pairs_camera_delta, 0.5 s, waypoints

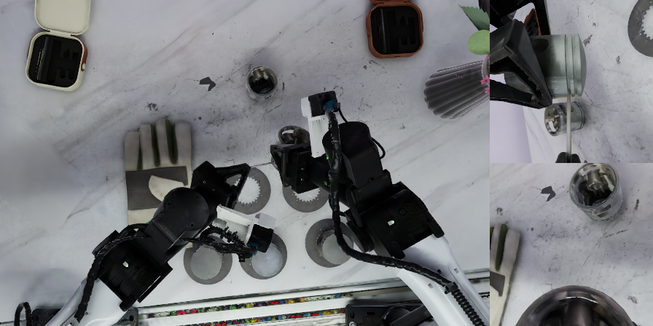R 79 -27 724, -48 -39 79, 88 -23 42, 59. L -4 14 703, 63 -51 59, -20 63 75, 2. Camera 865, 2 -5 -100

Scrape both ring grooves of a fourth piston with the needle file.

R: position x=-2 y=-6 z=-15 rotation rx=+0.9 ry=+6.3 rz=+9.7 grip=-40 | L: position x=+6 y=+4 z=-8 rotation rx=+0.4 ry=-5.0 rz=-6.5 grip=-2
